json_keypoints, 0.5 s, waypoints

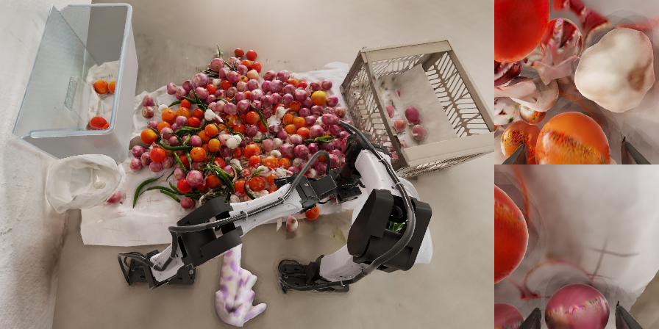R 259 -308 31, -19 -3 -98, -93 -31 19, 55. L 252 -129 33, 32 10 -94, -92 -19 -33, 67. Camera 53 -13 837, 34 0 -94, 4 -100 1
{"right": {"points": [282.3, -304.5, 148.6, 294.3, -296.4, 23.8, 224.5, -319.5, 38.1]}, "left": {"points": [213.3, -140.0, 146.5, 211.6, -136.8, 18.9, 291.9, -120.4, 47.9]}}

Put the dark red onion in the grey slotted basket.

{"right": {"points": [282.5, -304.8, 146.6, 291.1, -297.3, 22.1, 226.2, -318.7, 35.9]}, "left": {"points": [214.4, -139.5, 144.1, 215.6, -134.7, 17.4, 291.0, -119.2, 45.1]}}
